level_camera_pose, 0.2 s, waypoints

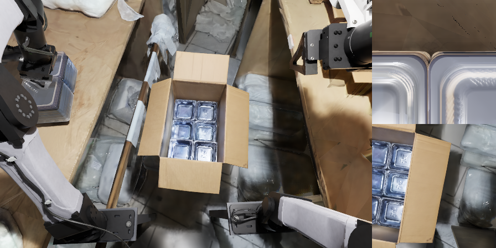R 261 287 264, -4 89 46, 100 1 6, 92. L -415 478 363, -37 93 -7, -11 3 99, 57. Camera 588, 1 91 41, 100 -2 0
R565572316496589546600501506092 L396620341463593493489503599057

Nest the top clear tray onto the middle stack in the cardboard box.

L396621340463593493490504599056
